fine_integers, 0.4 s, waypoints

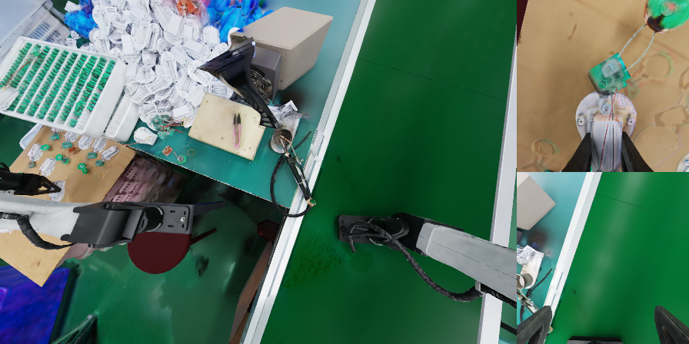R 276 -350 306, 44 3 -90, 0 -100 -3, 94. L 61 781 -80, -21 -5 -98, 0 100 -5, 26. Camera 74 4 442, 17 3 -99, 5 -100 -2
27602,-34982,30588,-30319,153,-7060,9400,6128,78131,-7966,-57,-29301,725,2551

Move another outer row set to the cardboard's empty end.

27594,-34975,30601,-30316,150,-7064,9400,-9432,83854,-7858,-7792,-28412,-668,0
